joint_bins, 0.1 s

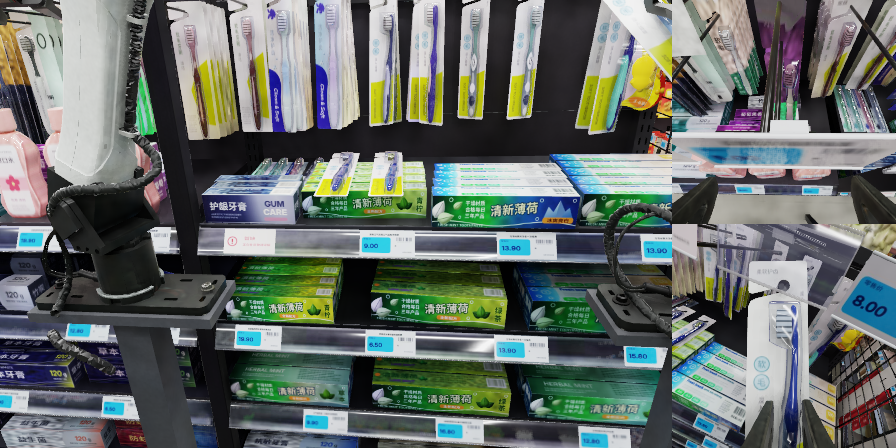R joints -5 8 43 -49 -16 -24, 155 -267 287, 95 20 -23, 27 -91 33, 20. L joints 74 68 79 -76 52 61, 190 478 306, 83 2 -55, 1 -100 -2, 94. Camera -427 1 281, 91 14 -40, 13 -99 -5

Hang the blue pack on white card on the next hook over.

127 123 117 140 127 135 21 126 113 119 131 116 111 143
